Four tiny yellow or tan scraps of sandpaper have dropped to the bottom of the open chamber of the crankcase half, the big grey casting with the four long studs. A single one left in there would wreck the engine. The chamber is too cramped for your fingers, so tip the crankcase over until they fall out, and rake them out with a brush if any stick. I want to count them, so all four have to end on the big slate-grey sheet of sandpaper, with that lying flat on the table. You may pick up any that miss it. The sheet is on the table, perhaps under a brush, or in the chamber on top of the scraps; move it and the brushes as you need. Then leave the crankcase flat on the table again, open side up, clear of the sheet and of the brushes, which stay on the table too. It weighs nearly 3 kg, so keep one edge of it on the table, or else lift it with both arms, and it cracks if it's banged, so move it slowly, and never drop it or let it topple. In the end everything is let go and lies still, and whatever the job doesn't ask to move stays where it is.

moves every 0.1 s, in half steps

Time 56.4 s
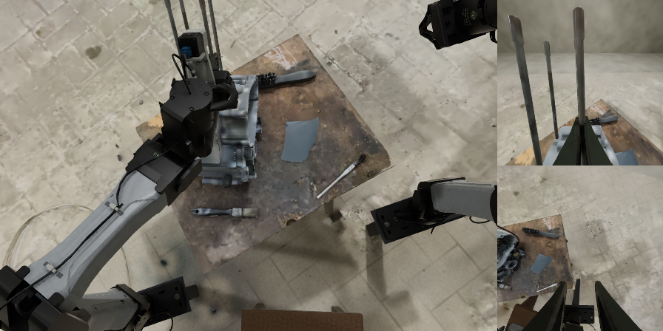C574 R565635346483587546594501533040 L471638338508525596600494493007

L540584513497492547494
L532584517497490544494
L530584516495492543494
L536586515497492544494
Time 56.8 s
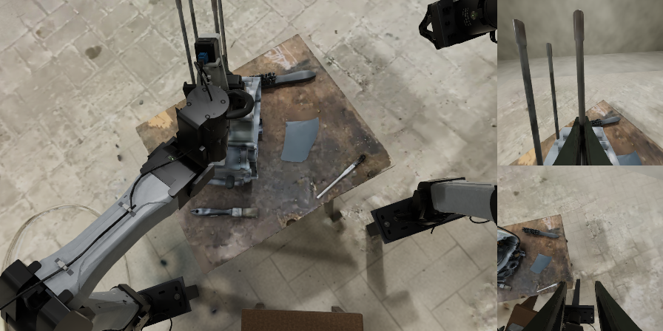C574 R565635346483587546594501533040 L473638337504523597600500496006

L540586513494496544494
L545588512494498544494
L549588509493502546494
L555592508493502546494
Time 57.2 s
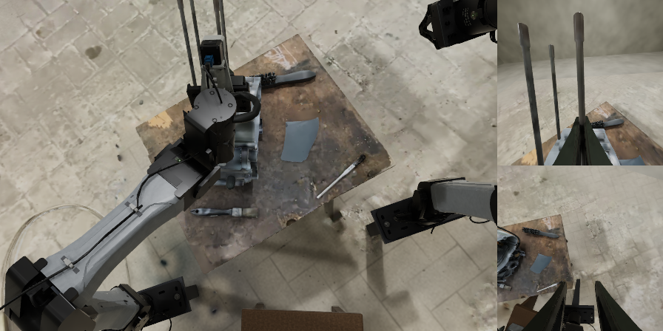C574 R565635346483587546594501533040 L474638337500520598600502499006

L558594508492504548494
L556596509490504546494
L551594511490504544494
L547596513488504543494
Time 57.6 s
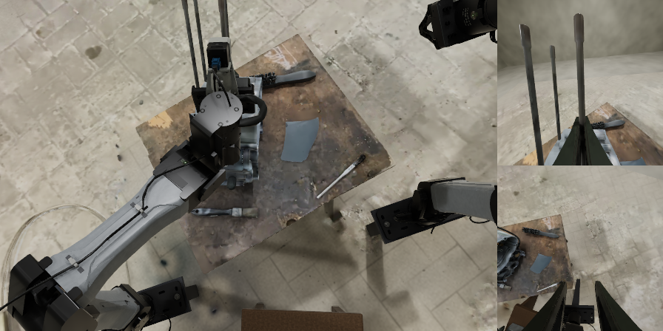C574 R565635346483587546594501533040 L475637336499519598600505500007

L547596513488504543494
L547596513488506543494
L547596513488506543494
L547596513486506541494
L547598513486506541494
L547596513486506541494
L544592525492506526494
L538588536498508511494
L568594539495518518494
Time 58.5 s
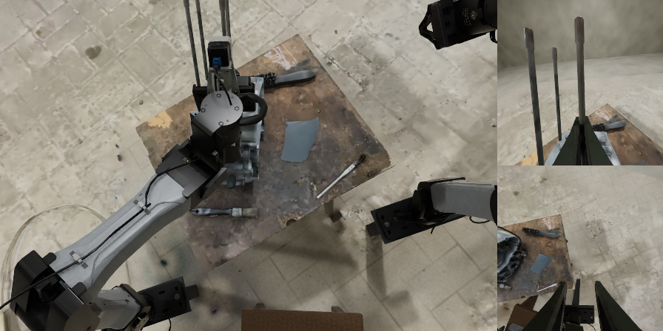C574 R565635346483587546594501533040 L475638338499517599600504500007

L599598536488526528493
L600594527487526530494
L621596522485532536493
L634598516486536541493
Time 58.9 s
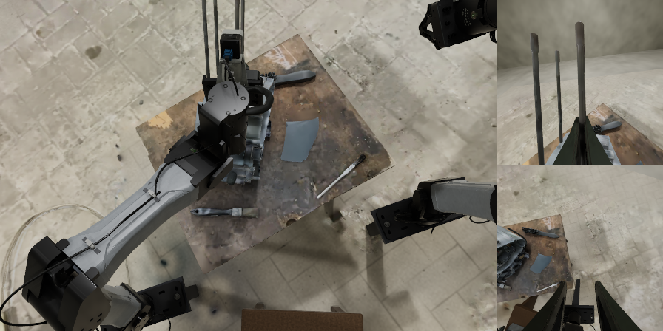C574 R565635346483587546594501533040 L481640342505519598600506493007

L619594511487530540493
L622596506490532544493
L605598506490528539493
L612602506491528542494
